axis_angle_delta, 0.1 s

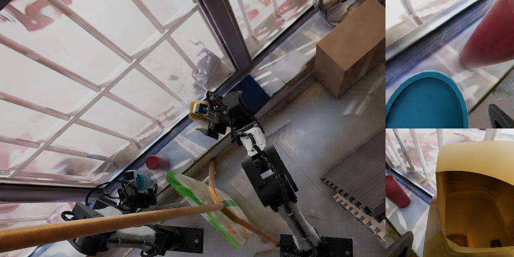R 415 136 166, 17 90 -41, 98 -19 -2, 94. L 169 381 62, 59 -6 -80, 3 -99 10, 94. Camera 154 -202 1429, 16 28 -95, 4 -96 -28

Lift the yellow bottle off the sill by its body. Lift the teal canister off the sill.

right position: 1.3 1.4 -0.2; rotation: 0.20 -0.31 -0.93 2.1; gripper: 5.4
left position: 1.5 2.3 -0.7; rotation: 0.85 -0.08 0.53 5.9; gripper: 5.4
